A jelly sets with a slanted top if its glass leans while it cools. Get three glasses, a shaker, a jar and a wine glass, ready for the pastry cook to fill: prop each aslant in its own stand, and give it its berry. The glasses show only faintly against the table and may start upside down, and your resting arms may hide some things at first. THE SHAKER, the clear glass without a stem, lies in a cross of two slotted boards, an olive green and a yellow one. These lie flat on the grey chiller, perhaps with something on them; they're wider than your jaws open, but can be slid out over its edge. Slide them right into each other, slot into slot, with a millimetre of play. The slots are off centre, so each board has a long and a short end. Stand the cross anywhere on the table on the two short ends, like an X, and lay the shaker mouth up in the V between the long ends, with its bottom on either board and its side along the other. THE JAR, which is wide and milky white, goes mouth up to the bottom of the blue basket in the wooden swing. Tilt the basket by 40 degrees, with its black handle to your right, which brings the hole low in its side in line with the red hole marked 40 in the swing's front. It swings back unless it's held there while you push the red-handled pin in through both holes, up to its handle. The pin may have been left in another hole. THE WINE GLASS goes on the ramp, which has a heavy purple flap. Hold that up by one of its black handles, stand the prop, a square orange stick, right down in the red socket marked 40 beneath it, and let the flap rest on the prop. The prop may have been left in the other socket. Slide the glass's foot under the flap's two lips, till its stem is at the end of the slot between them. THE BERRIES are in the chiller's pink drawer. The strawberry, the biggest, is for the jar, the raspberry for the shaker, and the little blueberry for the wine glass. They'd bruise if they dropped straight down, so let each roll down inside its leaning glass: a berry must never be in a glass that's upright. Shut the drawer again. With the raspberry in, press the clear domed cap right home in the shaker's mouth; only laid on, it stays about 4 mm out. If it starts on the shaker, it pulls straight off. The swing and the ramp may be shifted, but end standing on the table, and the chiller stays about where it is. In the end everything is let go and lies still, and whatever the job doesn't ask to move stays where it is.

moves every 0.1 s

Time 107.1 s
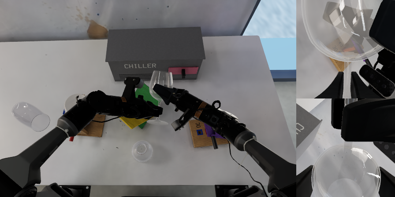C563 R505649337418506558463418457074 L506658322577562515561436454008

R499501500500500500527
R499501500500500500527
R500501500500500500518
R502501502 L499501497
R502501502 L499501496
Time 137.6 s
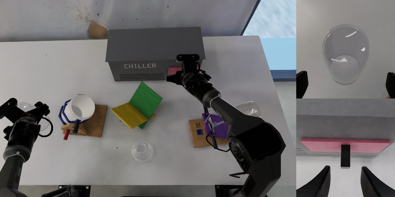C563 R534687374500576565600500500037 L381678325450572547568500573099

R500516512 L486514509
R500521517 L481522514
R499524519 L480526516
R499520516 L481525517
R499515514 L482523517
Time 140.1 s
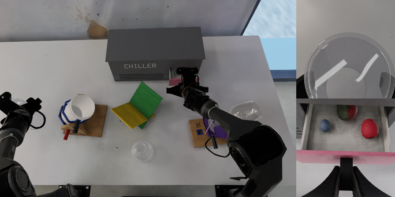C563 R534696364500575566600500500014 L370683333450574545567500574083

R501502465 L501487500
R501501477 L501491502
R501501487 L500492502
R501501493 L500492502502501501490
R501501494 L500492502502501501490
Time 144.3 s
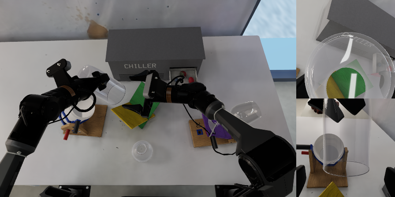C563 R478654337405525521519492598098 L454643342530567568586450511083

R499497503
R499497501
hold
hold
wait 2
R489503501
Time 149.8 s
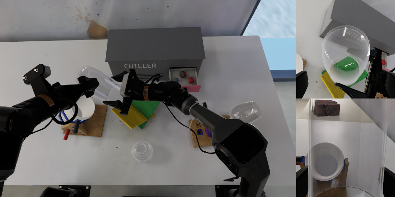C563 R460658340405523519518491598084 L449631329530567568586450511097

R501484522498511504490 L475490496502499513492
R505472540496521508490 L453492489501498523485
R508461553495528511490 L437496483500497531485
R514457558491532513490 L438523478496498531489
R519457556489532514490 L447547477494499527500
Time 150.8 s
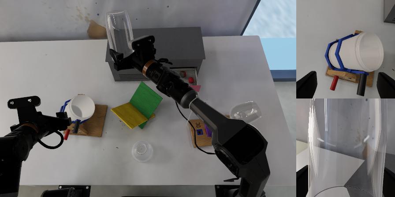C563 R474640375435516575575532558083 L419653315492578562599500512076

R522488512475520514490 L493509499500500504500
R517495503473517514490 L496503501
R512500497472514513490 L497503501
R506506489472511513490 L497503502
R502509484472509513490 L498503502
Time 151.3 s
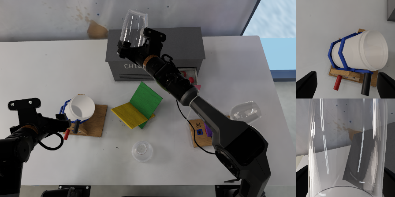C563 R481643376449537578575564518083 L418654315491578562599502512076

R498512478471508513490 L499503501
R496514474470507513490 L499502501
R493515469469506512490
R492516466469505512490
R490517463469505511490
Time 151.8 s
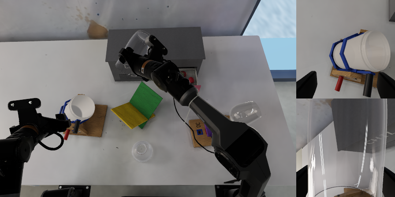C563 R479653365449560562562575478083 L418654315490578562599503512076

R490518461469506511490
R489517458469506510490
R489517457468506509490
R490517453467505508490
R490516451466505507490
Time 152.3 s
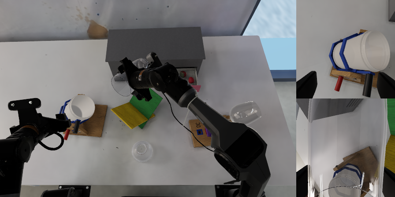C563 R475662349444575536547564440083 L418654315490578562599503512076

R490514448466505506490
R490512445466504505490
R492515453471503503490
R495518462477502502490
R499520478487501500490
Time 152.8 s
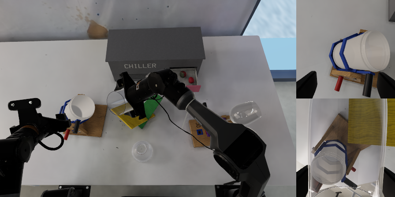C563 R472668333440580509538538416083 L418654315490578562599503512076

R501522489494500500490
R501514496
R500506499
hold
hold
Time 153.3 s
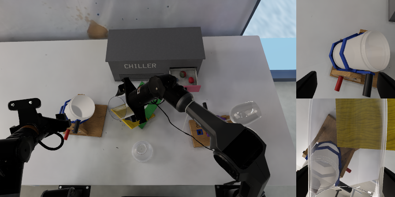C563 R472673331440580506538535414083 L418654315490578562599503512076

hold
hold
R500502499
R500505499
R500505499
R500506500
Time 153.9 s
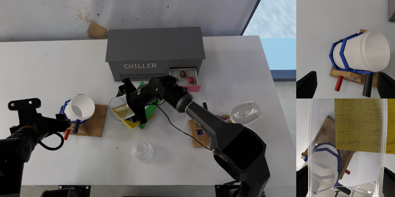C563 R472674331440580506538535415083 L418654315490578562599503512076

R499507499
R499505499
R499506499
R499507499
R499507499
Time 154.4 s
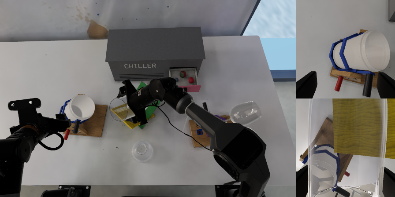C563 R472676331440580507538536415083 L418654315490578562599503512076

R499508499
R498509498
R498508499
R498509498
R497510497499499500490
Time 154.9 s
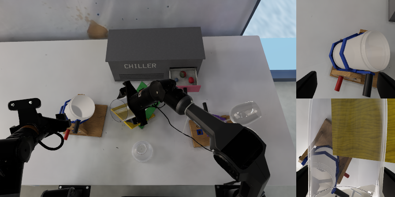C563 R472678331440579507538536415083 L418654315490578562599503512076

R497510497
R498508497
R498506498
R499505499
R499505499
R499504499
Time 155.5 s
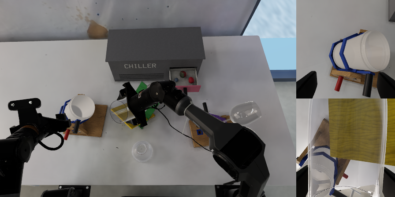C563 R472680330439579506538536415083 L418654315490578562599503512076

R499504499
R499503499
R499502499
R499502499
R499502499
R499502499
R499502499
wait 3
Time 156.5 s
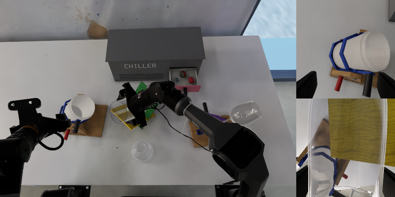C563 R472680330439579506538536415083 L418654315490578562599503512076

hold
R500501499499499499517
R500501499499499500517
R501500499500500500512
R502496500
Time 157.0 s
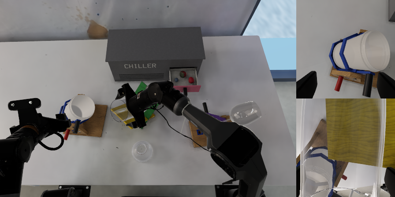C563 R471682330440580505539535415099 L418654315490578562599503512076

R503496500
R502496500
R502497500
R509489501
R516483501
R522475499
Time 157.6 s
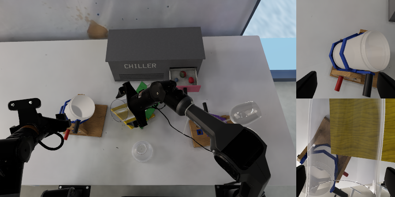C563 R473677330439579507538537415099 L418654315490578562599503512076

R527471499
R524475499
R520481499
R512490500
R507495501
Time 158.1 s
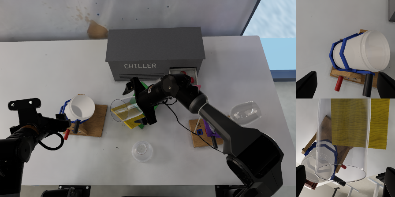C563 R480669328439579505539536415099 L418654315490578562599503512076

R504498502
R503499502
R510501511505497496492
R516503521510494492492
R529504537519487486485
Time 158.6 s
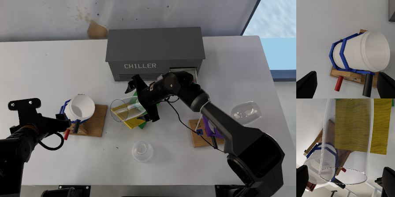C563 R483668332442581509544540420089 L418654315490578562599503512076

R538508548525482481485
R547513555527479476485
R552515558527478474485
R556519558525478472485
R559521556523478470485
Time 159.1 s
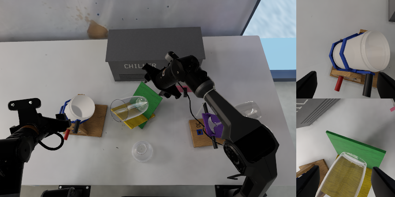C563 R503672353465590525577543452061 L418654315490578562599503512076

R560525553520477469485
R561527552518477468485
R560528549515476469488
R558527548514476469494
R546520538511479475500
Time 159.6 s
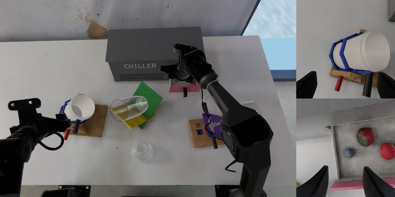C563 R527684370493593536599512488042 L418654315490578562599503512076

R534514530509484481500
R518508519506490490500
R508505511503495495500
R502505506502498498500
R501505505
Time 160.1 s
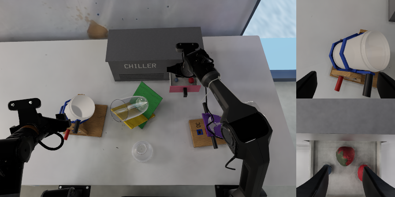C563 R534685375500591541600501499042 L418654315490578562599503512076

R501505505
R500504504
R500504503
R500503502
R500502501
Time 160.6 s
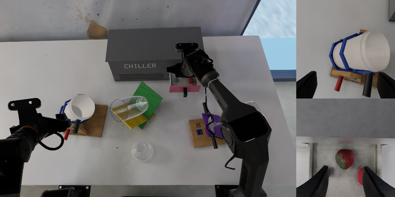C563 R534686376500591542600500499042 L418654315490578562599503512076

hold
hold
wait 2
R500508503
R500517507
R500523510
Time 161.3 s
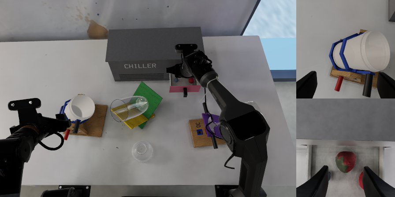C563 R534689377500591542600500500042 L418654315490578562599503512076

R500525511
R501520509
R501515508
R501507505
R501502503
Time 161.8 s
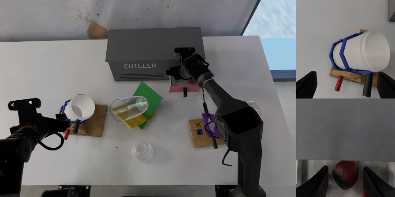C563 R534697380500591542600500500042 L418654315490578562599503512076

R500499502500500500495
R500498501500500500495
R501498501500500500495
R501497501500500501495
R500497501500501501495
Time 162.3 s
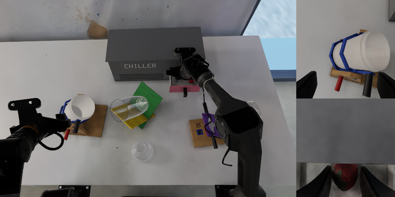C563 R534697380500591542600500500033 L418654315490578562599503512076

R499498501500500500495
R499499500500500500495
R499500498499500500495
R499501498499500500495
R499501498499500500495
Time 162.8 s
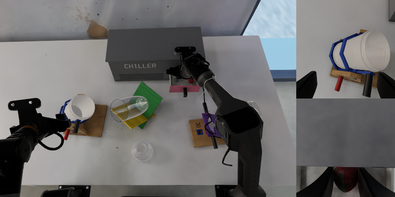C563 R534696381500591542600500500029 L418654315490578562599503512076

R499501499500500500508
R498493495
R497486492
R499477488
R499469485
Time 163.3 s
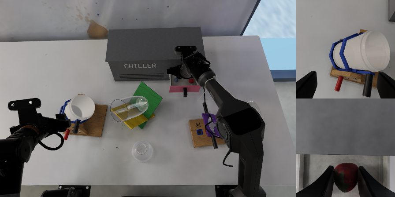C563 R534693379501591542600499500029 L418654315490578562599503512076

R499471485
R499477487
R499487491
R500494494
R500497496
